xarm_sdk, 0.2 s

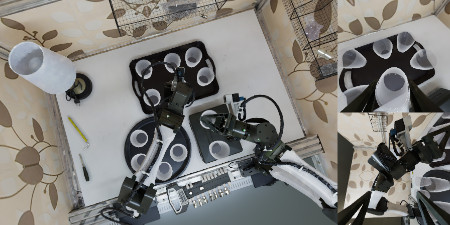R 272 -71 295, 58 82 -4, 2 -7 -100, 94. L 445 -37 160, 65 -31 -70, -40 -91 3, 61. Camera 254 64 974, 11 -3 -99, -29 -96 0
right.set_servo_cartesian([271.5, -71.3, 295.5, -92.6, -2.9, -35.2])
right.set_gripper_position(843)
left.set_servo_cartesian([445.1, -37.1, 160.0, 177.6, -45.8, -22.2])
left.set_gripper_position(552)

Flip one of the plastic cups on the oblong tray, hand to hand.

right.set_gripper_position(850)
left.set_servo_cartesian([444.7, -37.9, 157.9, 177.7, -45.5, -22.3])
left.set_gripper_position(186)
